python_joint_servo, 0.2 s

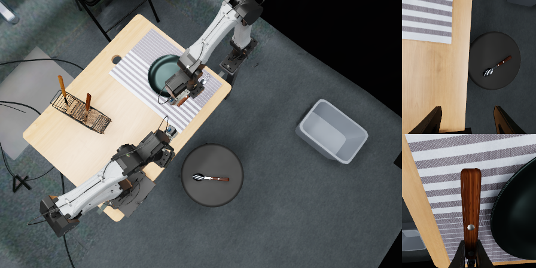R joints 82 98 68 -57 -1 0, 39 -94 721, -1 5 -100, 99 -14 -2, 13. L joints -100 64 50 -55 5 -16, -57 164 779, -15 -33 -93, -98 -5 17, 63. Camera -208 137 1712, 10 -12 -99, -77 -64 0
right.servo_j([1.431, 1.704, 1.183, -1.001, -0.017, 0.000])
right.gripper.move(0.013)
left.servo_j([-1.750, 1.118, 0.865, -0.956, 0.085, -0.274])
left.gripper.move(0.063)

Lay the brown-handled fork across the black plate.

right.servo_j([1.299, 1.712, 1.217, -0.993, -0.043, -0.261])
right.gripper.move(0.000)
left.servo_j([-1.874, 1.197, 0.810, -0.839, 0.074, -0.290])
left.gripper.move(0.062)
